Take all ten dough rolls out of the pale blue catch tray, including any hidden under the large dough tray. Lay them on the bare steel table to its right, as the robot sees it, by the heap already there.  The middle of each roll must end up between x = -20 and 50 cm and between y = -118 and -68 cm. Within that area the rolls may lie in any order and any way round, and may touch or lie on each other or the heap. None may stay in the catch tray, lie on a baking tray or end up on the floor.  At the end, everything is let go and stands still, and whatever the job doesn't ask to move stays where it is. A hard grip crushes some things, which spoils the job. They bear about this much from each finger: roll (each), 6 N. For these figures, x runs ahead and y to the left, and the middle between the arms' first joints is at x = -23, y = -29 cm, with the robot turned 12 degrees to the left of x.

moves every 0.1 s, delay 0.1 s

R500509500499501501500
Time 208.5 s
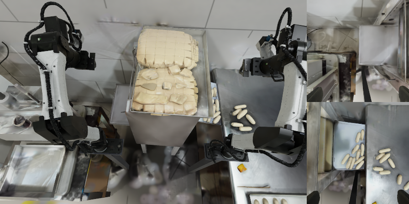C562 R601637358499589545600503498094 L424637369501589546600501496094

R500519501498502501500
R500532502497504503500
R500535503498505504500
R500532505500506504500
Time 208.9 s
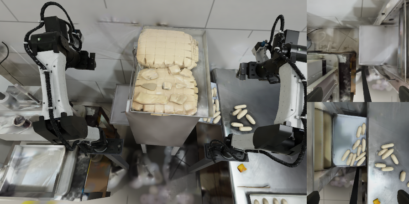C562 R601646358497592538600505496094 L424637369501589546600501496094

R499531507500507504460
R498532508500508505460
R499534508499510506460
R499522507500508505476
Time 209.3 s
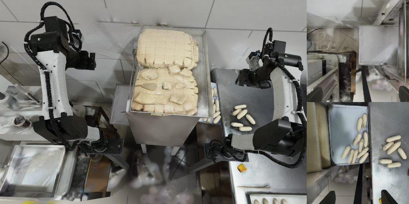C562 R601660358495595532599508490050 L424637369501589546600501496094

R498523508499508506486
R497530509497509507500
R496542507494510509500
R495532506495508508500
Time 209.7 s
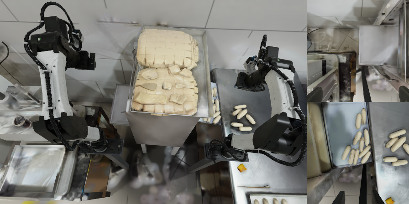C562 R601669358494596528598511482032 L424637369501589546600501496094

R494530507496508509500
R494531508496509509500
R493542506493510511500
R494532504495508509500
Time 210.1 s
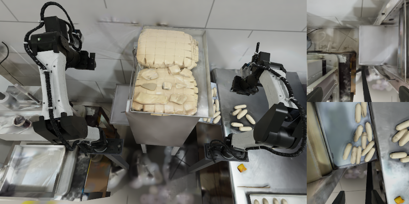C562 R601680359490597522595516474032 L424637369501589546600501496094

R493531505495509509500
R493532506496510509500
R491542505493512511500
R492533502494509509500
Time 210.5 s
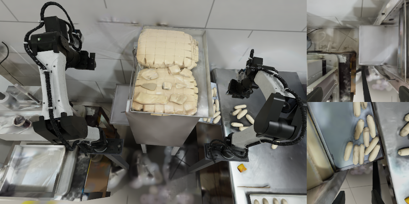C562 R599691360485598516592519465032 L424637369501589546600501496094

R491530504495509509500
R489531505495510509500
R486541503493510510500
R487533500493508509500
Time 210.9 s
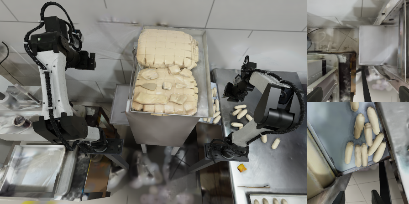C562 R598702361481597511587522456032 L424637369501589546600501496094

R483530501494508508500
R479529504496508508500
R472537501494508509500
R476529498494507508500
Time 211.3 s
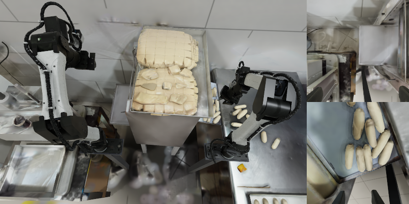C562 R595713362476597508582524449032 L424637369501589546600501496094

R475527499495507508500
R474527502496506507500
R472530500495505507500
R474530497495504506500
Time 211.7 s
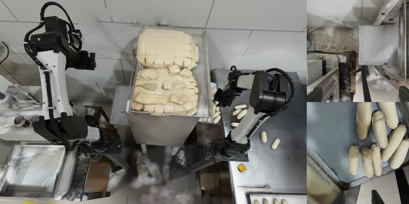C562 R589722363473596505579525444032 L424637369501589546600501496094

R479525497497504505500
R483520498499503504500
R485516498499502504500
R487514497498502504500
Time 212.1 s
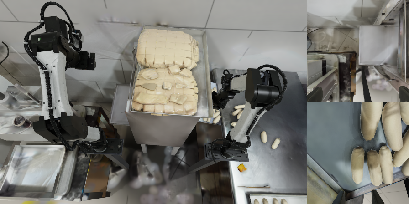C562 R584730363471596504577526442032 L424637369501589546600501496094

R488513496497501504500
R489513494497501503500
R489511493497501503500
R491507493497501503500
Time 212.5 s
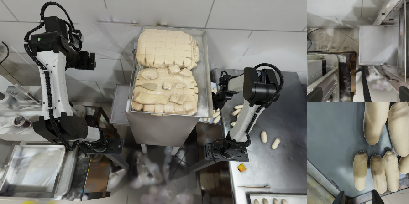C562 R583733364471595506576527441032 L424637369501589546600501496094

R492505492496501503500
R493504492496500503500
R493504491496500503500
R493504491496500503500
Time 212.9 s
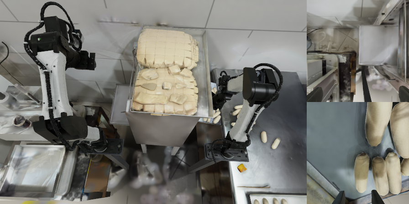C562 R583734364471595506576527441032 L424637369501589546600501496094

R494503492496500503500
R494505493497500502500
R495507495
R496507496
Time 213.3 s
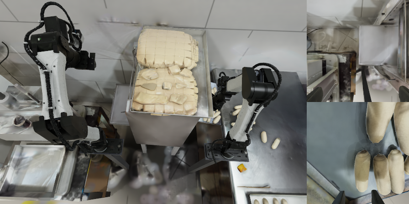C562 R581735363469595504576527441032 L424637369501589546600501496094

R498505499
R500502501
hold
hold
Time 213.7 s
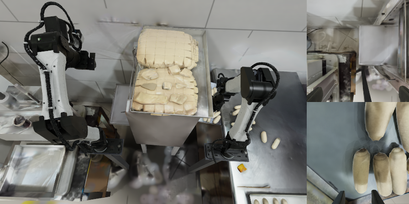C562 R580737362468595503576527440032 L424637369501589546600501496094

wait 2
R497505499499502500500
R494511497497503501500
R492515496496504501500
R492516496496505500500
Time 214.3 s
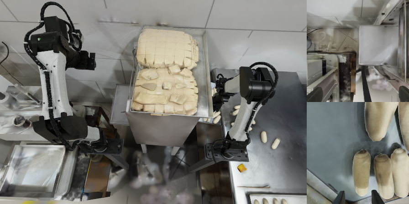C562 R579739361468595501575526439032 L424637369501589546600501496094

R494514500498504500500
R495513503
R496512504
R496511505
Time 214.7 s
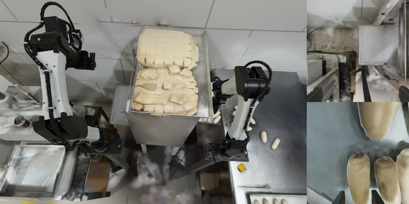C562 R577744360468595499572524435032 L424637369501589546600501496094

R496509506
R496508506
R497506506
R498504506503500500500
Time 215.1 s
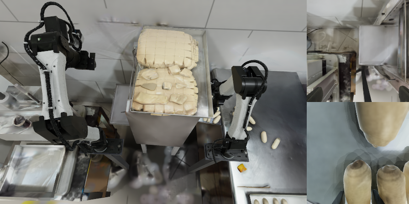C562 R576747360468595499572524435032 L424637369501589546600501496094

R498504503502500500500
R498504501501499500500
R498504501
R498504501
R498504501
R498504501
R498504501501499500488
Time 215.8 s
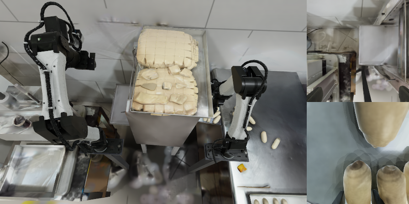C562 R576747360468595499572523434032 L424637369501589546600501496094

R498504501501499500488
R497503502501499501493
R495502504
R495502504
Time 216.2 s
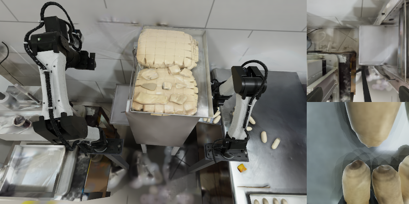C562 R577747359469595498572522434021 L424637369501589546600501496094

R495502504
R495502504
R495502504
R497499504
R498495503
R501485503
R504476503
R506468503
R508462502
R509470500
R507481496
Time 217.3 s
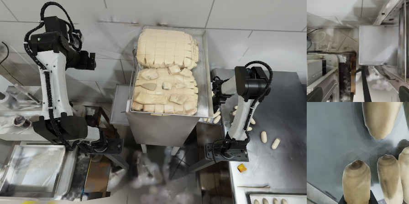C562 R577741361468595501572525435021 L424637369501589546600501496094

R504489494498498500500
R503490496
R503490498
R503490498
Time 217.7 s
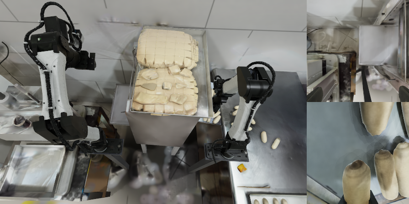C562 R578740360468595499572524435021 L424637369501589546600501496094

R503491500
R503493502
R502496501
hold
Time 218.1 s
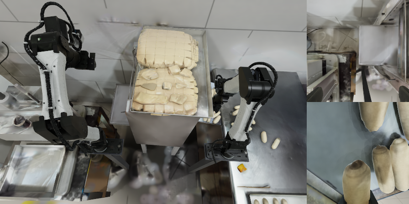C562 R578738359468595499573524436021 L424637369501589546600501496094

hold
R500499503
R500499503
R500499503
R500500503
R500500503
R500500502
R500500502
R500500502
R500500502
R500500502
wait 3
R508501495
R517501489500499499500
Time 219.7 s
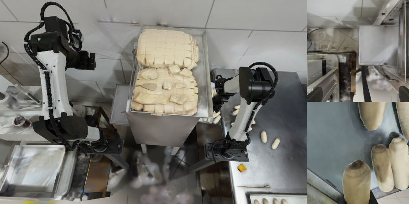C562 R578737359468595499573524436021 L424637369501589546600501496094

R528502480500498497500
R534504471499496496500
R537506466499493494500
R527506473499493494500
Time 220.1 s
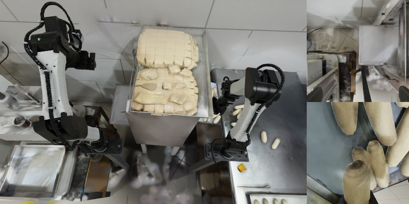C562 R586737355468595500572524435021 L424637369501589546600501496094

R528506473499492493500
R531506472499491492500
R537506467499490491500
R532506472499492492500
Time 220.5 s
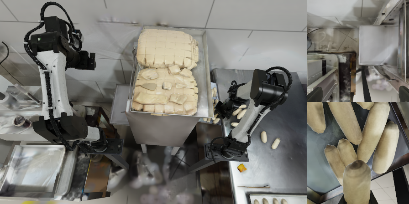C562 R595738348471596499575522437021 L424637369501589546600501496094

R531506472499490491500
R533506471499489491500
R538506467499489490500
R533506473499491491500
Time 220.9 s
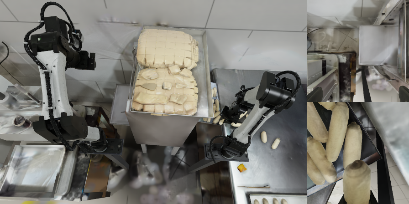C562 R604738341476597498579518441021 L424637369501589546600501496094

R532506473498490491500
R533506472498489491500
R536506468498489491500
R529505472498491492500
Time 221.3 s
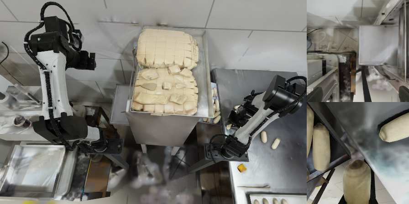C562 R615739334482598498582513444021 L424637369501589546600501496094

R528508474498490492500
R530511473498489492500
R529512473498490493500
R525521473497492493500
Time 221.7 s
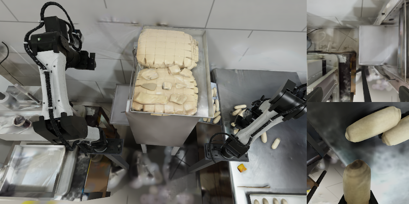C562 R625740328489599499585509448021 L424637369501589546600501496094

R515528476495491495500
R508531478495492497500
R505529482495494498500
R504525487496496497500
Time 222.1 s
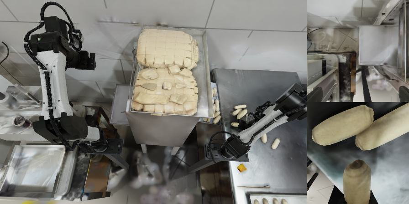C562 R631745323492600498587506452021 L424637369501589546600501496094

R501523490496496497500
R501520492497497497500
R501516492497498498500
R500515492497498498500
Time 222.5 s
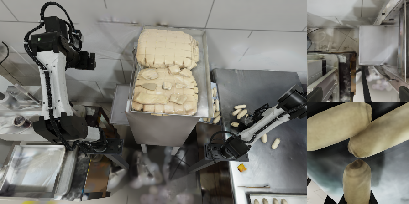C562 R631750322494600498588505453021 L424637369501589546600501496094

R499515492496498499500
R499517491496499499500
R499514491496499499500
R499511491497499499500
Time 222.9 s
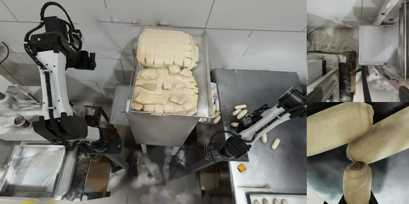C562 R631753322494600498589505454021 L424637369501589546600501496094

R500509492497499498500
R499508492496499499500
R498508491496499499500
R497509491496499499517
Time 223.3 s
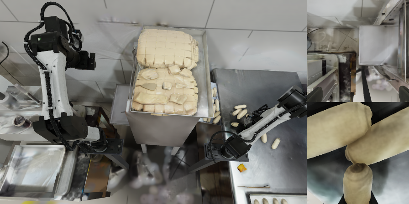C562 R632753322494600498589504454021 L424637369501589546600501496094

R498509492497499499517
R498506494498499500509
R498503496
R498501496
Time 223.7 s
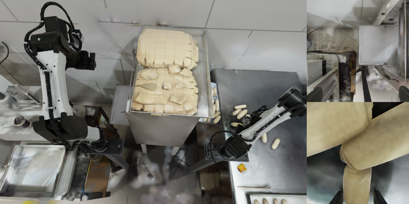C562 R632756321495600496589503454037 L424637369501589546600501496094

R498501496
R498501496
R497501496
R497501497
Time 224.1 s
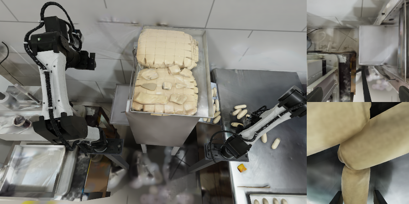C562 R632756321495600496589502455037 L424637369501589546600501496094

R497500498
R497500498
R497500498
R497500498
R497490498
R497480498
R495459504499501501500
R494440511500502502500
R488443522500504504500
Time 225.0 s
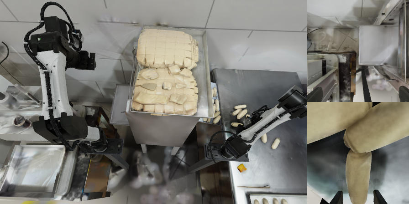C562 R632750321495600496589502454037 L424637369501589546600501496094

R475456526499505507500
R466470528497506510500
R470479519498507510500
R473482525500508509500
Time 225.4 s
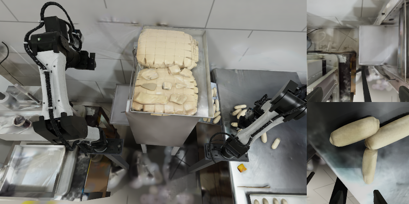C562 R628739329495600495589502455037 L424637369501589546600501496094

R474484532502509508500
R471486542503509508500
R474488536503508507500
R473490533501509509500
